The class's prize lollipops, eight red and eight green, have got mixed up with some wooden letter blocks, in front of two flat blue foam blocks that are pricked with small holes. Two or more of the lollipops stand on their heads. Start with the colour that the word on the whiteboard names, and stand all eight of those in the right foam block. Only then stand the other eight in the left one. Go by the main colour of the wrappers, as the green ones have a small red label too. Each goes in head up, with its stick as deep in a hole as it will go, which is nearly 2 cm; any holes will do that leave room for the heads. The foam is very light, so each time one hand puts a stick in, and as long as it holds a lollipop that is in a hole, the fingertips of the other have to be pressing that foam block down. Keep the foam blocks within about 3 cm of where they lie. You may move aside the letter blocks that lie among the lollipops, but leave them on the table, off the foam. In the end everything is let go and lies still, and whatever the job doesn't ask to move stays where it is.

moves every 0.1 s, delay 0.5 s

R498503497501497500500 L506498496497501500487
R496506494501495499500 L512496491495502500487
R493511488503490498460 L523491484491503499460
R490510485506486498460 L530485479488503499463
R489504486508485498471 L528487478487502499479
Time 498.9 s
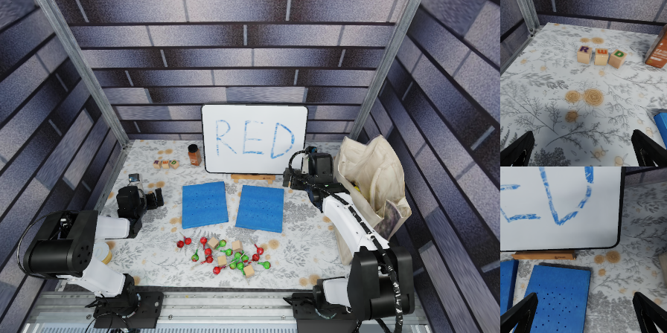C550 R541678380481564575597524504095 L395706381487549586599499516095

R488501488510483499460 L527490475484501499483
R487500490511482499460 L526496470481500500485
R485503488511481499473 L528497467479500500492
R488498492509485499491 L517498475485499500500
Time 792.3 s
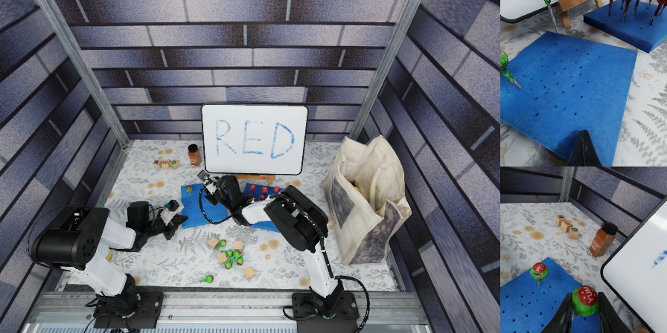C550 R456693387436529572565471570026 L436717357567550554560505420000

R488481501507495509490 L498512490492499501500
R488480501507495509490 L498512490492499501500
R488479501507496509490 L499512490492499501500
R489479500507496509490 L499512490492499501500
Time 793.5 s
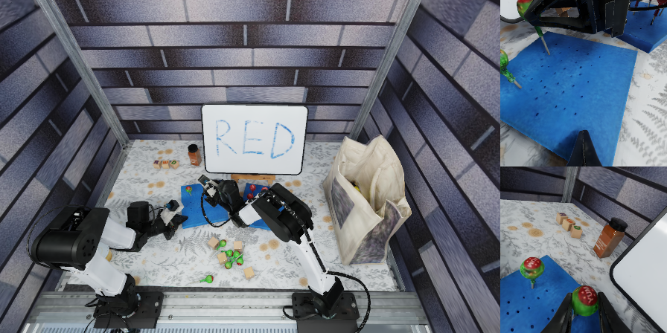C550 R453702390433523571564470571026 L436717357567550554560505420000

R491484499504496505490 L499512490492499501500
R493484499503497504490 L499512490492499501500
R495487500503498504490 L499512490492499501500
R498492499 L499512490492499501500
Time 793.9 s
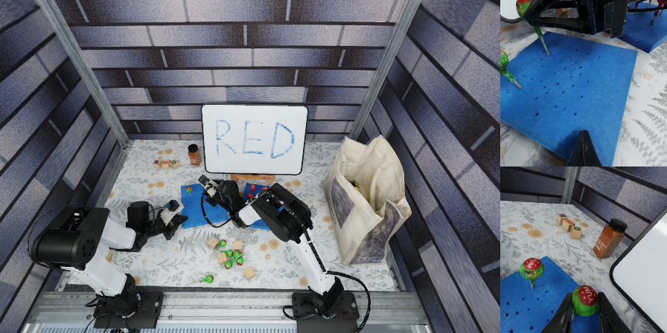C550 R453702391433522571564470571026 L436717357567550554560505420000

R499495499 L498512490492499501500
L498512490492499501500
L499512490492499501500
L499512490492499501500
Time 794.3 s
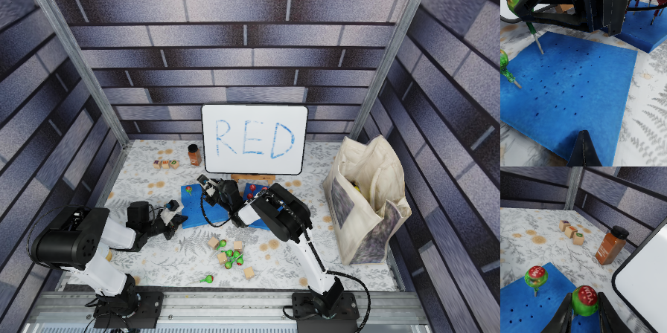C550 R451700390430519569563470572026 L436717357567550554560505420000

R501504500497501499490 L499512490492499501500
R501507500495501499490 L498512490492499501500
R502512499494501497490 L499512490492499501500
R503515499494501496490 L499512490492499501500
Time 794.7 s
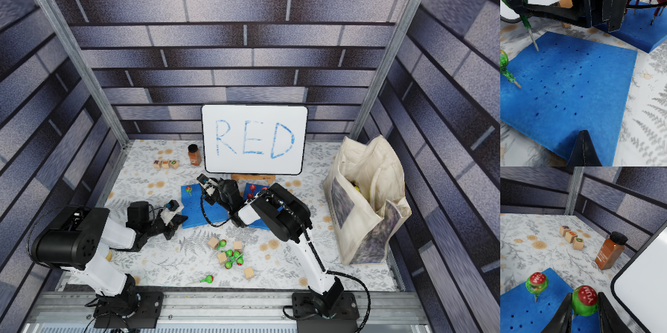C550 R450698390429516569563470572026 L436717357567550554560505420000

R502514499494501496490 L499512490492499501500
R502512499495501496490 L498512490492499501500
R502510499495501497490 L498512490492499501500
R502508500496501497490 L499512490492499501500
R502507500497501498490 L499512490492499501500
R501507501 L499512490492499501500
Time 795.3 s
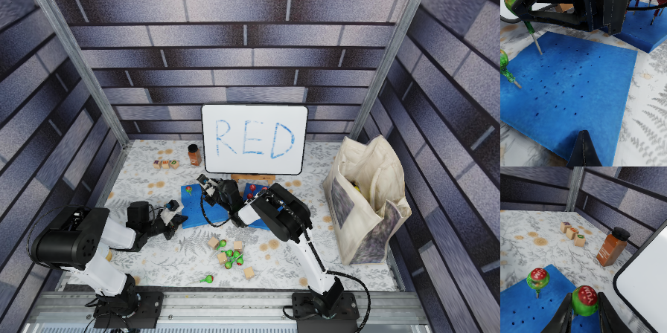C550 R450700390429519568562471573026 L436717357567550554560505420000

R500508501 L498512490492499501500
R500509502 L499512490492499501500
R499511503 L499512490492499501500
R499514503 L499512490492499501500
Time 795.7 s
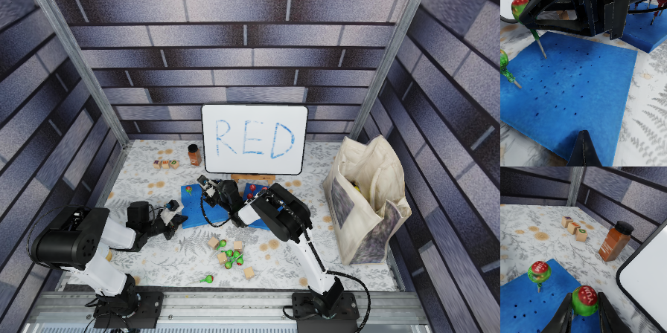C550 R451702390430522568562472573026 L436717357567550554560505420000

R499516502498501498490 L498512490492499501500
R500517501499501498490 L498512490492499501500
R501518501 L499512490492499501500
R501518501499501497490 L499512490492499501500
R502516501499501497490 L499512490492499501500
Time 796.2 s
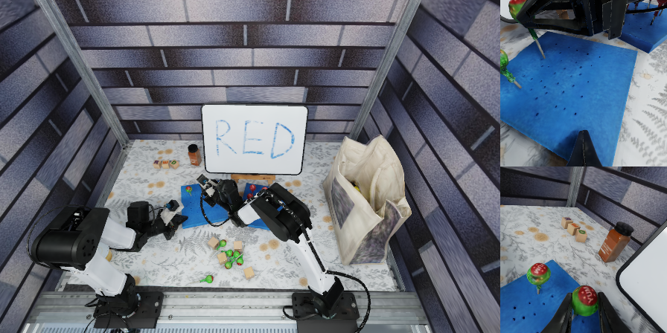C550 R450702390430522568562472573026 L436717357567550554560505420000

R502512501499501497490 L498512490492499501500
R502510501 L499512490492499501500
R502509500 L499512490492499501500
R502509500 L499512490492499501500
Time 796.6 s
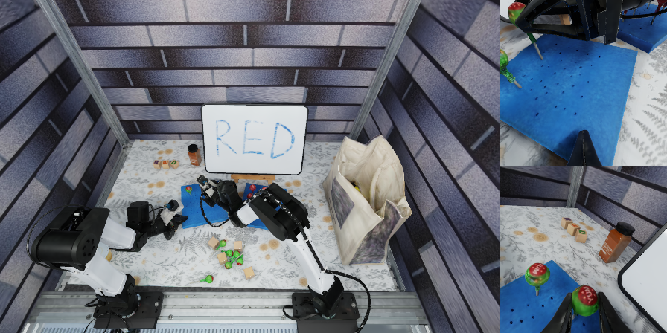C550 R450703391430521568562472573026 L436717357568550554560505420000

R501509500 L498512490492499501500
R502508501 L498512490492499501500
R501506500 L499512490492499501500
R501504500 L499512490492499501500
R500502500 L499512490492499501500
R501502500 L498512490492499501500
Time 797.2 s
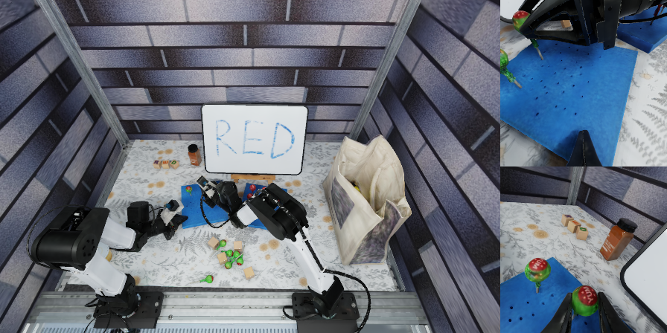C550 R450705391430522568562472573026 L436717357568550554560505420000

R501502500 L499512490492499501500
R501502500 L499512490492499501500
R501502500 L499512490492499501500
R501502500 L498512490492499501500
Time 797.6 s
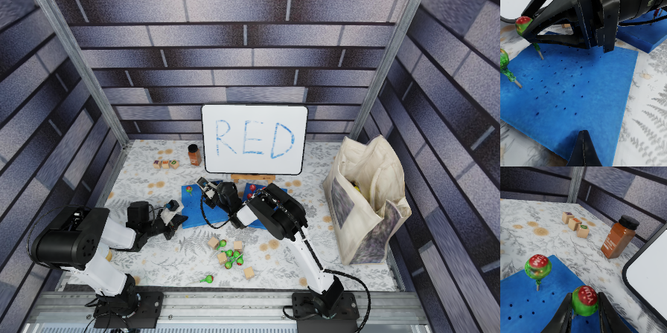C550 R450706391430522568562471573026 L436717357568550554560505420000

R501502500 L498512490492499501500
R501502500 L499512490492499501500
R501502500 L499512490492499501500
R501502500 L499512490492499501500
R501502500499500499514 L499512490492499501500
R501502500499500499510 L499512490492499501500
R501502500499500499509 L498512490492499501500
R499496500 L498512490492499501500
R498492500502499503500 L499512490492499501500
R497492500502499503500 L499512490492499501500
R507485490502499504500 L499512490492499501500
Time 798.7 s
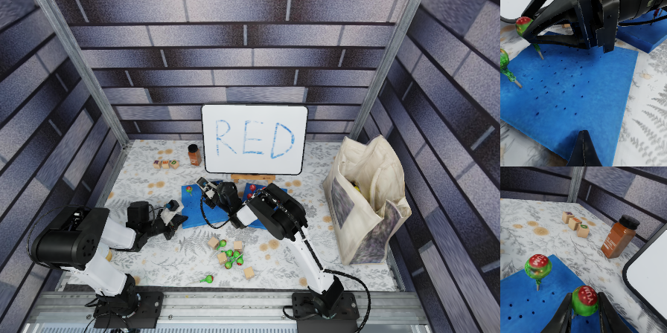C550 R450707391430524568562471573031 L436717357568550554560505420000

R517479481503499504500 L498512490492499501500
R523476471498501501500 L499512490492499501500
R520464469495502501500 L499512490492499501500
R514463470490504499500 L499512490492499501500
R511477466484504496500 L498512490492499501500
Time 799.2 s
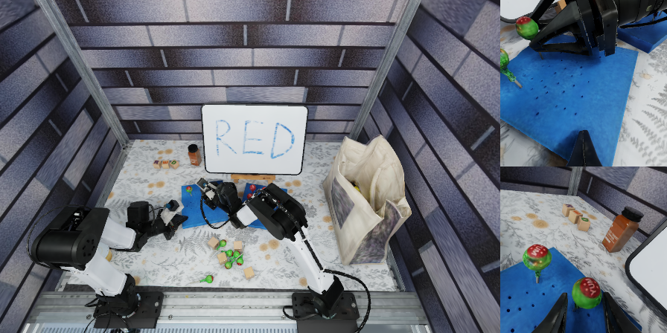C550 R451709390431527568561471574036 L436717357568550554560505420000

R513499461477505492500 L498512490492499501500
R518515459473506488500 L499512490492499501500
R521521458471507486500 L499512490492499501500
R522520457471508486500 L499512490492499501500
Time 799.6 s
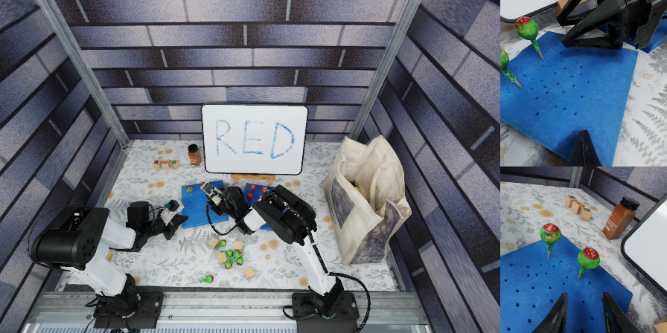C550 R458706382433531567561473574036 L436717357568550554560505420000

R522516457472508487500 L499512490492499501500
R521510458473508488500 L499512490492499501500
R520505459474508488500 L498512490492499501500
R519503459474508488500 L498512490492499501500
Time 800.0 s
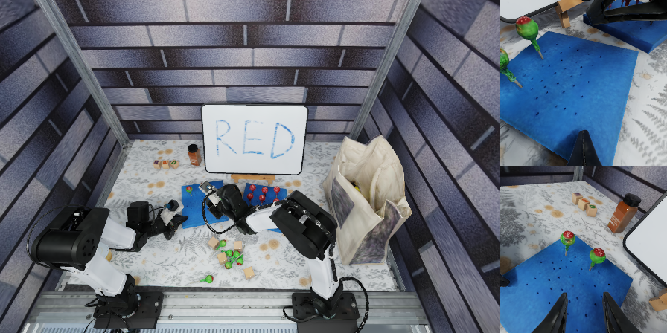C550 R460701372437546563562482576036 L436717357568550554560505420000

R519503458474508488500 L498512490492499501500
R521504456474508488500 L499512490492499501500
R522503456474507489500 L499512490492499501500
R520501459477506490500 L499512490492499501500
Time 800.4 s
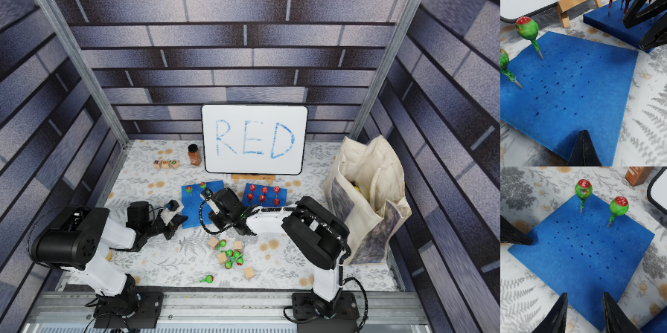C550 R465707360448569551565494576036 L436717357568550554560505420000

R516498464480505492500 L499512490492499501500
R511495473486504495500 L499512490492499501500
R509495476488503496500 L499512490492499501500
R508495478489503497500 L498512490492499501500
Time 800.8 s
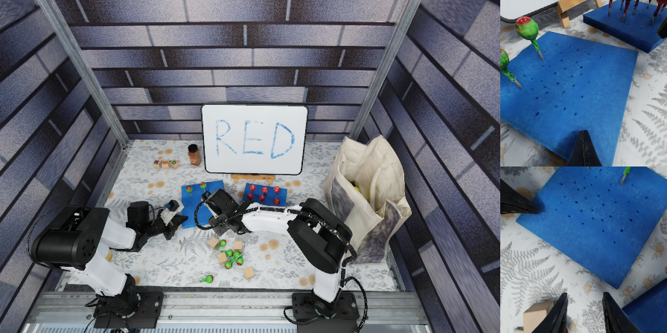C550 R469709350461584537571502571036 L436717357568550554560505420000

R506495480489502497500 L498512490492499501500
R505494481490502498500 L498512490492499501500
R505495482491502498500 L499512490492499501500
R505497481491501497500 L499512490492499501500
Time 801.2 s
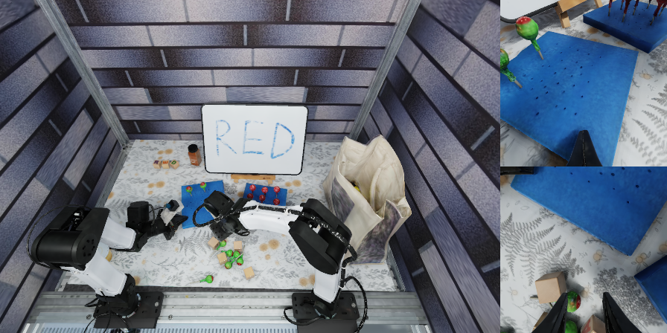C550 R473710342469592524574508567036 L436717357568550554560505420000

R505497481491501497500 L499512490492499501500
R503496485487523501500 L499512490492499501500
R503497488482545504500 L499512490492499501500
R503498490479562506500 L499512490492499501500
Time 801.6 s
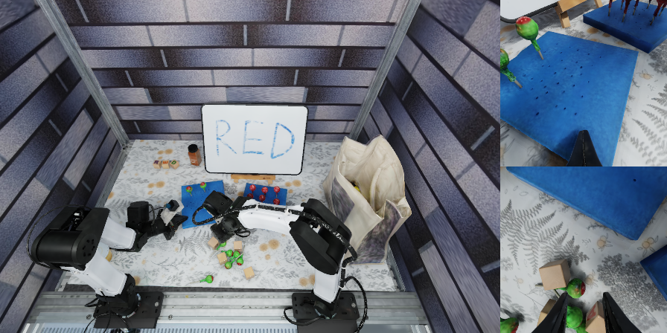C550 R475710338472595517576511564036 L436717357568550554560505420000

R502498492477571508500 L498512490492499501500
R502498492477576508500 L498512490492499501500
R502498493476578508500 L499512490492499501500
R502498493476579508500 L499512490492499501500
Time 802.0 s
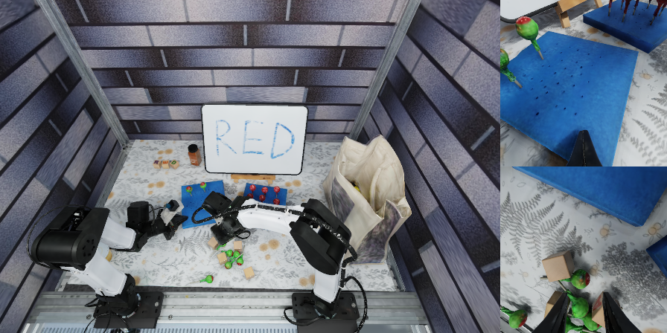C550 R476710336474596513582515555036 L436717357568550554560505420000

R502498493476580508500 L499512490492499501500
R502498494482558506500 L498512490492499501500
R503499493488536503500 L499512490492499501500
R503499493492519501500 L499512490492499501500
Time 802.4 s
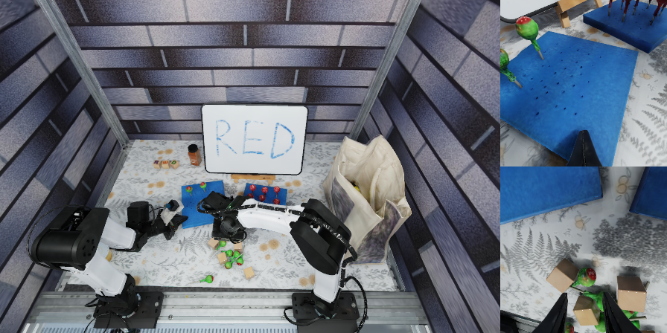C550 R475710334474596513596527490036 L436717357568550554560505420000

R503499493495510499500 L499512490492499501500
R503499493496505499500 L498512490492499501500
R503499493497502499500 L498512490492499501500
R503499494 L499512490492499501500
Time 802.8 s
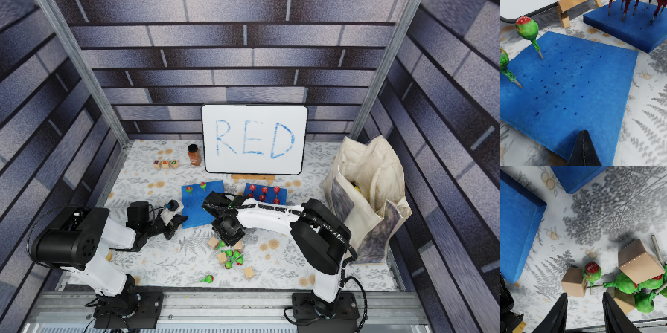C550 R474709334474596513565527429036 L436717357568550554560505420000

R503499495 L499512490492499501500
R502498497 L499512490492499501500
R501498499 L499512490492499501500
R500497500 L499512490492499501500
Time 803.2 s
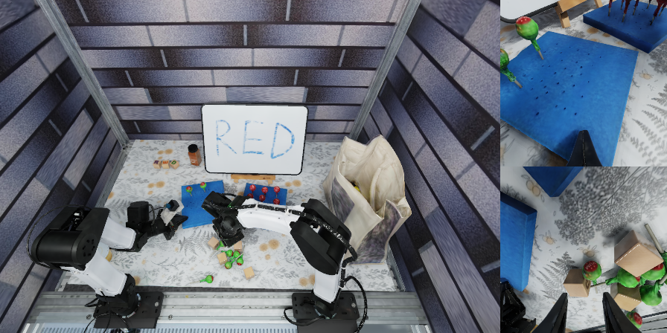C550 R474709333474596512555525421036 L436717357568550554560505420000

R499497501 L498512490492499501500
R499497501 L498512490492499501500
R499497501 L499512490492499501500
R499498501 L499512490492499501500
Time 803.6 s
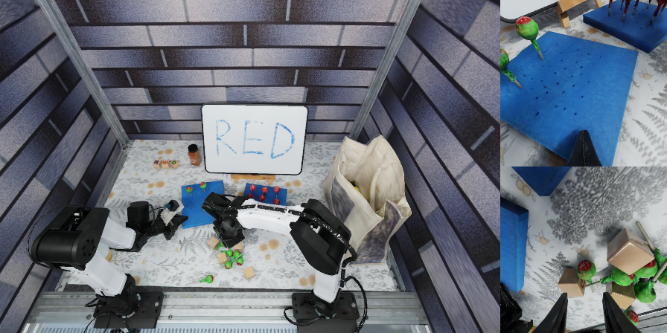C550 R475710332476596510555523420036 L436717357568550554560505420000

R499498501 L499512490492499501500
R499498501 L498512490492499501500
R499498501 L499512490492499501500
R499498501 L499512490492499501500
L499512490492499501500
L498512490492499501500
L498512490492499501500
R498509502 L499512490492499501500
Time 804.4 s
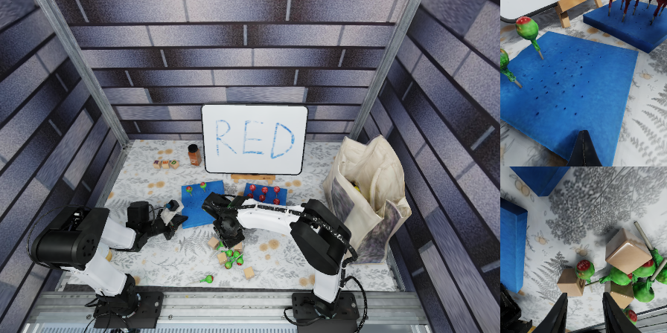C550 R475709332476596510555522420036 L436717357568550554560505420000

R496517503499500501500 L499512490492499501500
R496519503 L499512490492499501500
R499526501 L499512490492499501500
R503531499496500498500 L499512490492499501500
R505533498496501497500 L498512490492499501500
R506531497496501496500 L498512490492499501500
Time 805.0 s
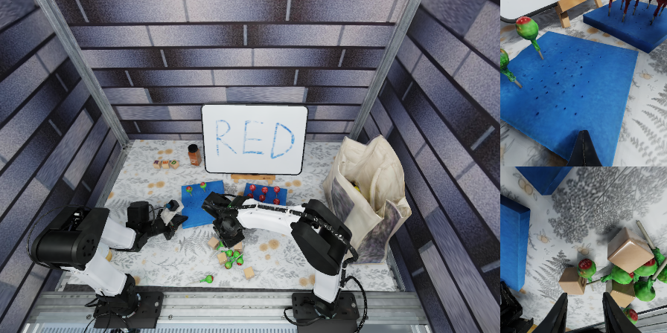C550 R474709332474596511555524420036 L436717357568550554560505420000

R505528498497501496500 L499512490492499501500
R506527498497501496500 L499512490492499501500
R507528498497501496500 L499512490492499501500
R508529498497501496500 L498512490492499501500
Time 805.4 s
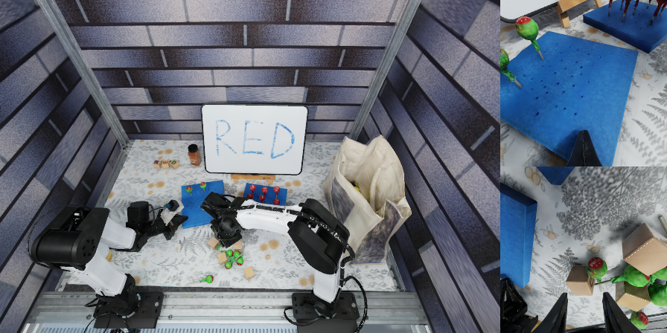C550 R472711333471595512555527421036 L436717357568550554560505420000

R508526498497501496500 L499512490492499501500
R508523497497501496500 L499512490492499501500
R508520497497501496500 L499512490492499501500
R509520497497501495500 L498512490492499501500
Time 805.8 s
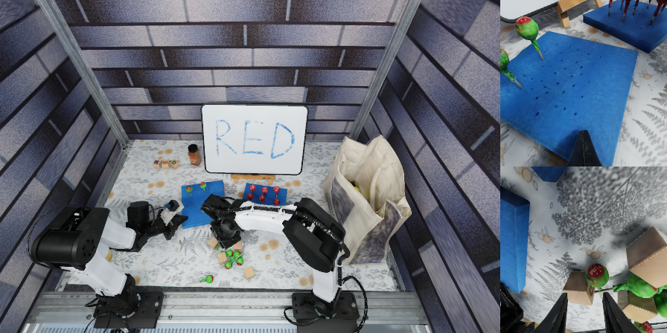C550 R471714333470595512555527421036 L436717357568550554560505420000

R510520496496501495500 L498512490492499501500
R510520496496501495500 L499512490492499501500
R509518496497501496500 L499512490492499501500
R506510497498501497465 L499512490492499501500
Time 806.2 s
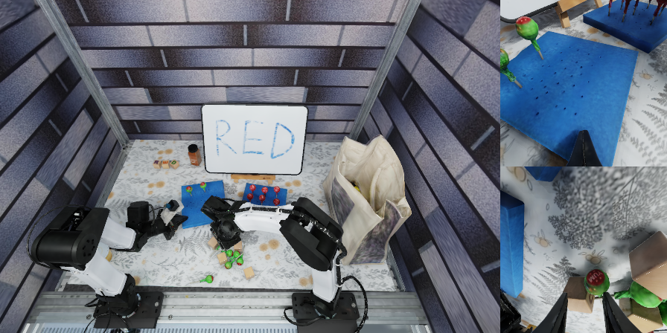C550 R470716334470595512555527421036 L436717357568550554560505420000

R502503500499501499465 L499512490492499501500
R500499502500501500477 L499512490492499501500
R500499501500501500477 L498512490492499501500
R500499501500501500477 L498512490492499501500
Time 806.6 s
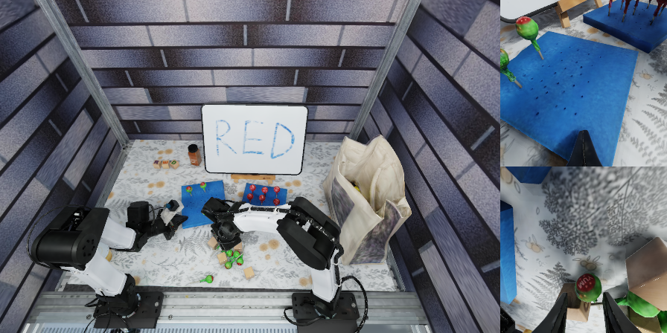C550 R471719333472596510556524421036 L436717357568550554560505420000

L499512490492499501500
L499512490492499501500
L499512490492499501500
L498512490492499501500
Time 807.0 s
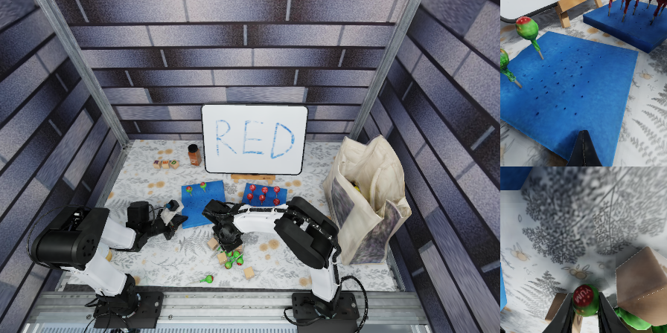C550 R473721332474596509556523420024 L436717357568550554560505420000

L499512490492499501500
L499512490492499501500
L499512490492499501500
L498512490492499501500
L498512490492499501500
L499512490492499501500
L499512490492499501500
L499512490492499501500
L499512490492499501500
R500494501 L499512490492499501500
R500488500 L498512490492499501500
R498473502502499500490 L498512490492499501500
R497460504504497501490 L499512490492499501500
R492455512510493501490 L499512490492499501500
R489455518516488501490 L499512490492499501500
R487462522520484500490 L498512490492499501500
R487468524523482498490 L499512490492499501500
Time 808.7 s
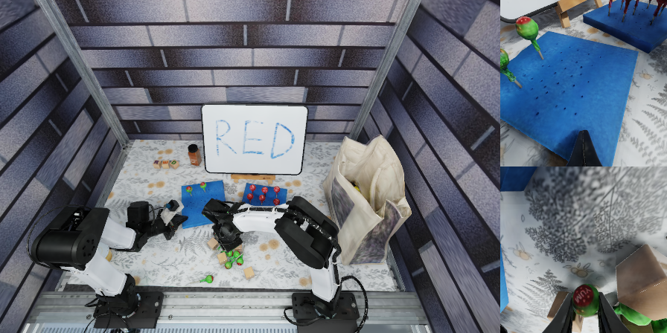C550 R472720332475596508556522420024 L436717357568550554560505420000

R485471525524481498490 L499512490492499501500
R482471526525480498490 L499512490492499501500
R479472526526479499490 L498512490492499501500
R478473526527479500490 L498512490492499501500
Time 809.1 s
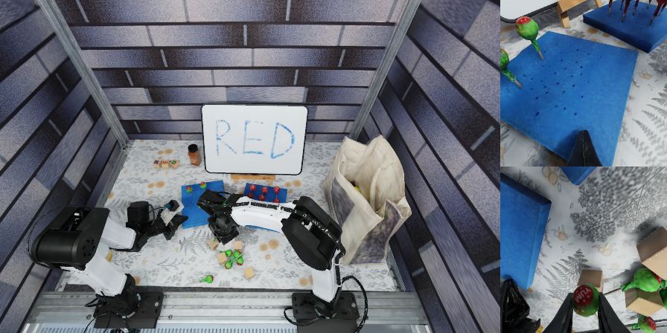C550 R469709337473595515559529425024 L436717357568550554560505420000

R477476526527479500490 L499512490492499501500
R476475526528479500490 L499512490492499501500
R475475526528479500490 L499512490492499501500
R474475526528479501490 L498512490492499501500
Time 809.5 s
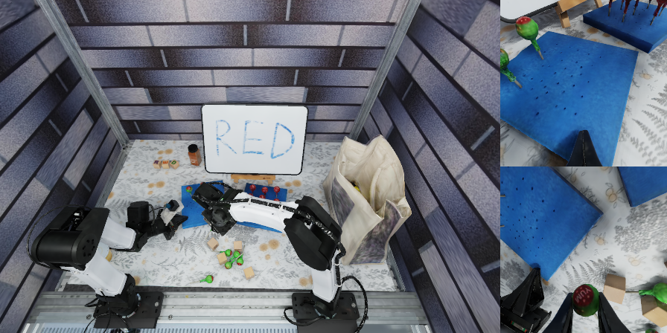C550 R466702345471591528570540442024 L436717357568550554560505420000

R475477526528479501490 L499512490492499501500
R476479525528479500490 L499512490492499501500
R478483524528479500490 L499512490492499501500
R480486524528480500490 L498512490492499501500
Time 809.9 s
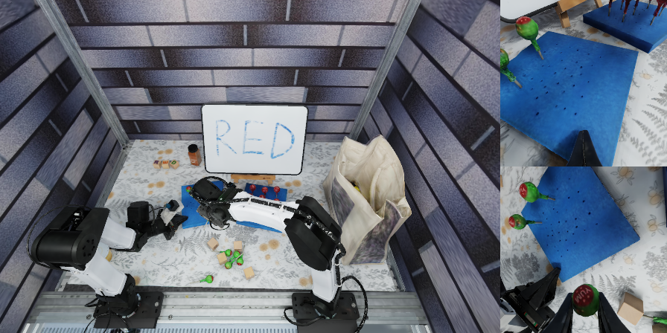C550 R461698352466584541580549466024 L436717357568550554560505420000

R482487524528481500490 L498512490492499501500
R481485524528481501490 L499512490492499501500
R480484522528480501490 L499512490492499501500
R479483519528479502490 L499512490492499501500
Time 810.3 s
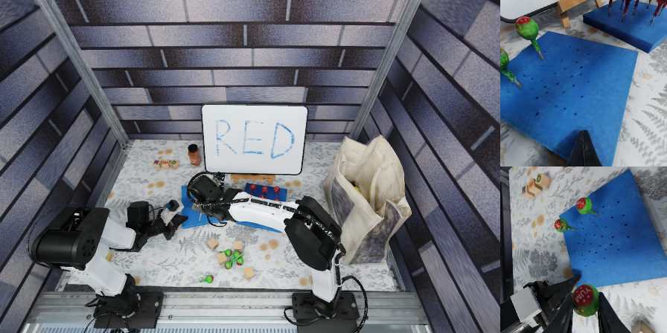C550 R455692359456573552584555494024 L436717357568550554560505420000

R479484517528478502490 L499512490492499501500
R480484515528478503490 L499512490492499501500
R480484513528478503490 L498512490492499501500
R481484511529478503490 L498512490492499501500
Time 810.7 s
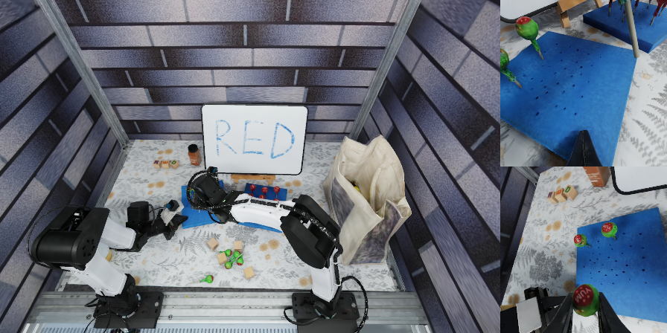C550 R452690366448562558584551521024 L436717357568550554560505420000

R482483508529477504490 L499512490492499501500
R483484506529477504490 L499512490492499501500
R485487503528478504490 L499512490492499501500
R486489501527479504490 L498512490492499501500
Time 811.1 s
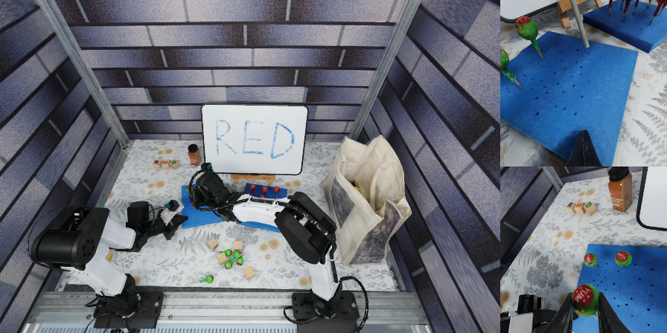C550 R448689372438550560579542546024 L436717357568550554560505420000

R487497498522483504490 L499512490492499501500
R489504496517487504490 L499512490492499501500
R491501494513491504490 L499512490492499501500
R493502494509493505490 L498512490492499501500
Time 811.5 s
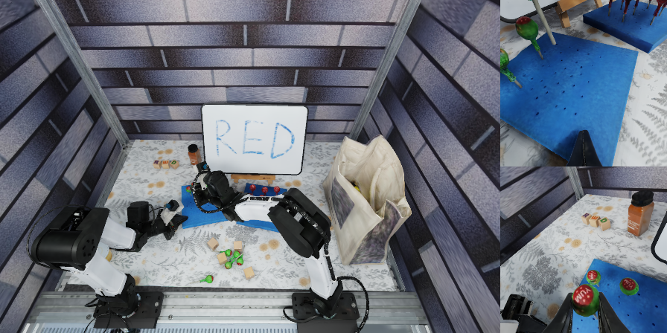C550 R445689377427538557568529567024 L436717357568550554560505420000

R494499496508495505490 L498512490492499501500
R495501497507496505490 L499512490492499501500
R497502496506497504490 L499512490492499501500
R497502496505497504490 L499512490492499501500
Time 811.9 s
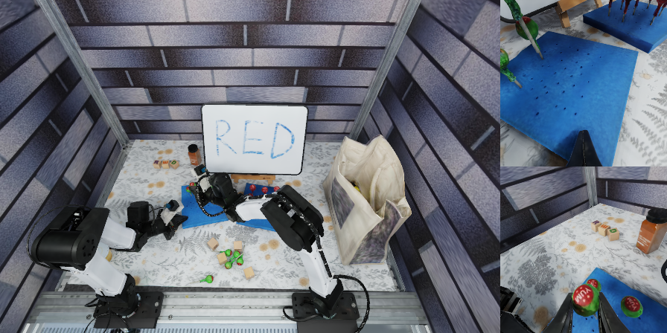C550 R443693379420531552559518579024 L436717357568550554560505420000

R498500496505497504490 L499512490492499501500
R497500496505497504490 L499512490492499501500
R498500496505497504490 L499512490492499501500
R498500495504497504490 L498512490492499501500
